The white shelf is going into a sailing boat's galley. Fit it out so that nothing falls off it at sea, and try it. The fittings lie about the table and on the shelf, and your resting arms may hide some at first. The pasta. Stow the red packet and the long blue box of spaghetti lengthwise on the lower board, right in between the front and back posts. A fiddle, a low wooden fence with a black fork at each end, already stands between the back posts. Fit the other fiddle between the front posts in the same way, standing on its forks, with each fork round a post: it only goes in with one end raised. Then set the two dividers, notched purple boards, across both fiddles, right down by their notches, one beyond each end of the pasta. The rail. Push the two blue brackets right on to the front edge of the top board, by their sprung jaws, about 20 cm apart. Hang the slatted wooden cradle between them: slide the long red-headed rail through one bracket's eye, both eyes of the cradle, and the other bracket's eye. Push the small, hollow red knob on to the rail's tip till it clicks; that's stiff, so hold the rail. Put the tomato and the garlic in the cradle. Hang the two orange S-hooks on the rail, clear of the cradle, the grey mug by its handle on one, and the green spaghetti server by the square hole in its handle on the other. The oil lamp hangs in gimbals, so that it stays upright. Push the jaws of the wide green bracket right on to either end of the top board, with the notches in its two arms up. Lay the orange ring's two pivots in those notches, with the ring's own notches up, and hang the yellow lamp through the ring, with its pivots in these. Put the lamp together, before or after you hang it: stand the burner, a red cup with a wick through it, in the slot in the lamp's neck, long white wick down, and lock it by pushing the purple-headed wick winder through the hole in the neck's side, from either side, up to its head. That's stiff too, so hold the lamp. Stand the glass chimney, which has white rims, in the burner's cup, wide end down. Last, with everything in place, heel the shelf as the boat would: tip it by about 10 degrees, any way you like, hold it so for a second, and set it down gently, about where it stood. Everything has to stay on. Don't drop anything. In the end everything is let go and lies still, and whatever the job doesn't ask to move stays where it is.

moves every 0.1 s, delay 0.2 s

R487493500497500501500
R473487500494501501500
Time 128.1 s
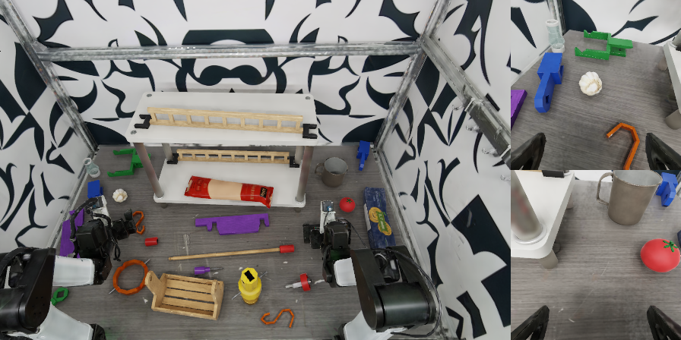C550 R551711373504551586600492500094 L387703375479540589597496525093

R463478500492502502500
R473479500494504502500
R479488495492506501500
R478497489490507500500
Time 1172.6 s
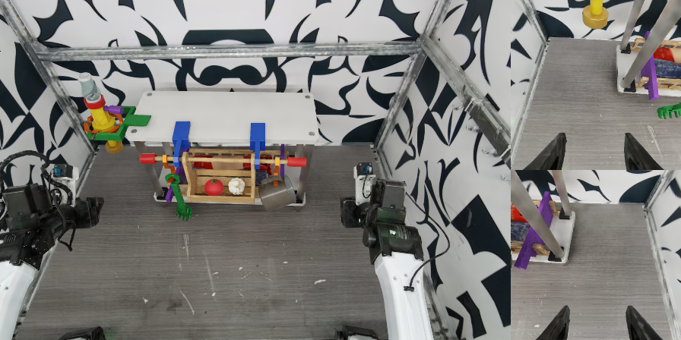C550 R562663358501569573600496502055 L393659356498564577600498504055

R507508482490507506500 L492523483484498501500
R509505484491508506500 L491519485486498501500
R507504486492508506500 L492518486487498501500
R506504486493508506500 L493518488488499501500
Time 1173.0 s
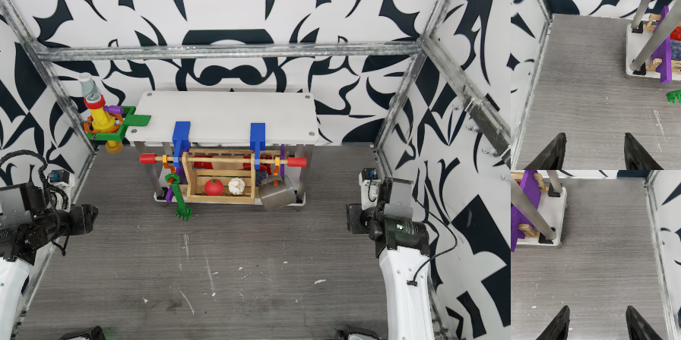C550 R565666353502576565600496500055 L390662351496572569600499507055

R505504487494508505500 L493517489488499500500
R505503487494508505500 L493516489488499500500
R505503488494508505500 L493515489489499500500
R505502489495508505500 L496515491490499500500
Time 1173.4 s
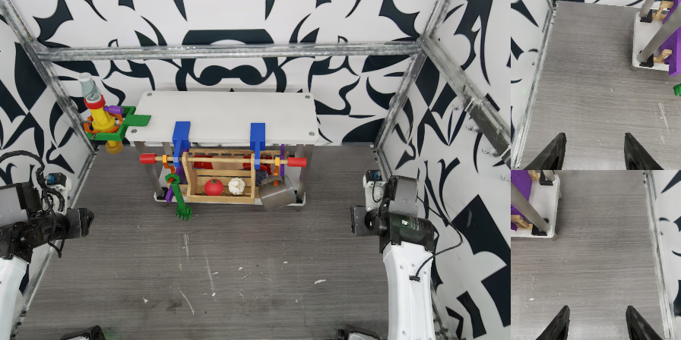C550 R567667351503580560600497500055 L388663348494576564600500510055

R503502491497507505500 L498515493491500500500
R501501492498507505500 L499513495493500500500
R500500493499507505500 L499512497494501500500
R499499494499507505500 L499512497494501500500
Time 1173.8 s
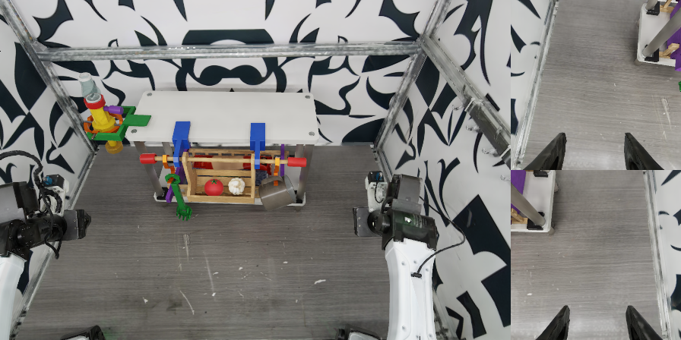C550 R568668350504582557600496499055 L387664347493579561599500511055

R500499495500507505500 L499512497494501500500
R500499495500507505500 L499512497494500500500
R500499495500508505500 L499511497494500500500
R500499495500508505500 L499511497494500500500
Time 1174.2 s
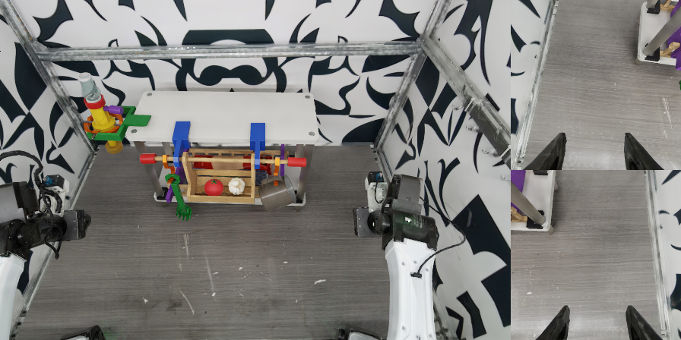C550 R568668350504582557600496500055 L387664347493579561599501511055

R500499495500508505500 L500511498494500500500
R500499495500508505500 L500511498494500500500
R500499495500507505500 L500512498494501500500
R500499495500507505500 L499512498494500499500
R500499495500508505500 L500512498494501499500
R500499495500508505500 L500512498494501499500
R500499495500508505500 L500511498495501500500
R500499495500508505500 L500511498495501500500
R500499495500508505500 L500511498495501500500
R500499495500508505500 L500511498495501500500
R500499495500508505500 L500511498495501500500
R500499495500508505500 L500511498495501500500
R500499495500507505500 L500511498495501500500
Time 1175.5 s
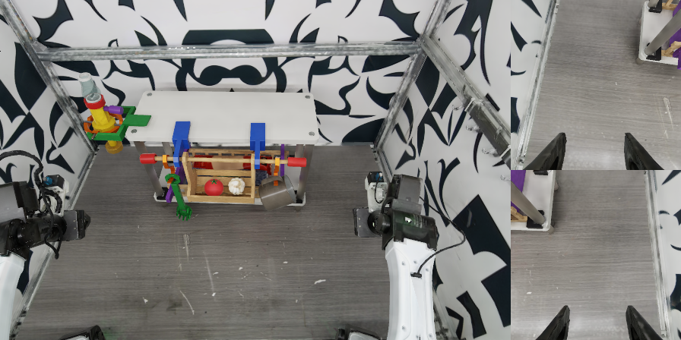C550 R568668350504582557600496499055 L387664347492579561599501511055

R500499496500506504500 L500511498495501500500
R500499497500505503500 L500511498495501499500
R500499498500504503500 L501509498496500499500
R500499498500503502500 L501507497497500499500
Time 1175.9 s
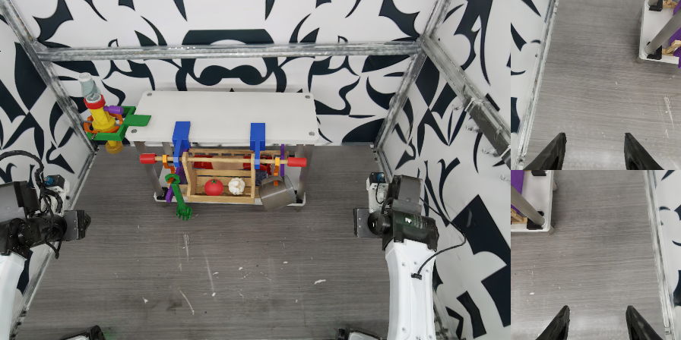C550 R568668349503583556600499496055 L387665347493580560599502510055

R500498498501503502500 L500505497
R500498498501503502500 L501505498
R500498499501503502500 L501504498
R500499499501503502500 L500505498
